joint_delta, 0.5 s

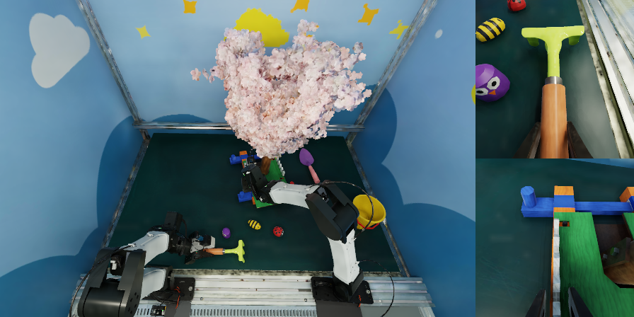R joints 46 120 74 2 22 20, 437 3 52, 75 17 -64, 22 -97 0, 22. L joints -4 70 13 -27 57 81, 120 156 21, 0 -84 -55, -100 0 1, 22. Camera -126 62 870, 64 0 -77, 1 -100 1

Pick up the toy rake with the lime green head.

R577328421384590555501 L501382593283497503478
